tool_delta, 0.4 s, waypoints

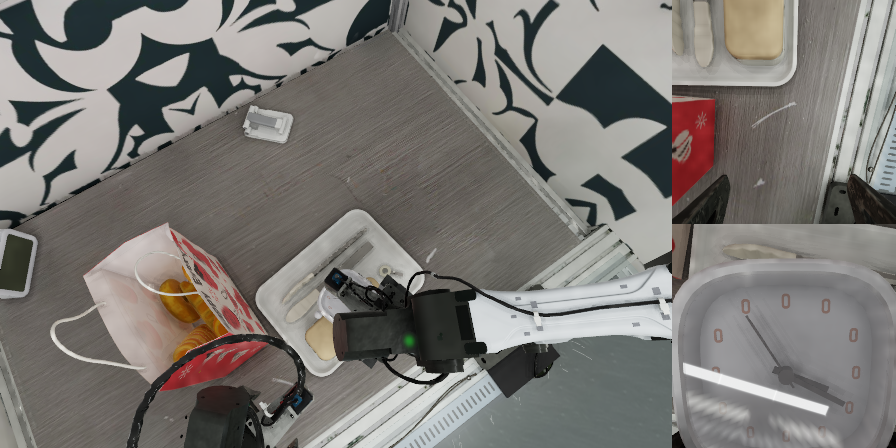R 50 650 48, -27 95 18, 61 2 79, 85. L -100 623 -109, 25 94 22, 68 -1 -73, 86. Camera 756, 0 95 32, 100 0 0

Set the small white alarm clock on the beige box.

R473489526498500498459 L500500500500500500501
